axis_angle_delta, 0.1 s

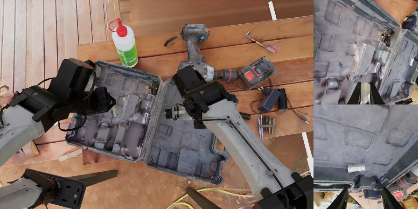R 341 -128 89, 20 -30 -93, 96 27 12, 53. L 298 173 123, 31 -38 -87, 26 -85 46, 15. Camera 157 -1 769, 25 5 -97, 22 -98 0

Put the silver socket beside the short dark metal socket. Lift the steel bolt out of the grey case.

right position: -0.1 -0.5 -1.0; rotation: -0.50 0.81 -0.29 2.1; gripper: 5.4
left position: 0.0 0.0 0.0; gripper: 0.0
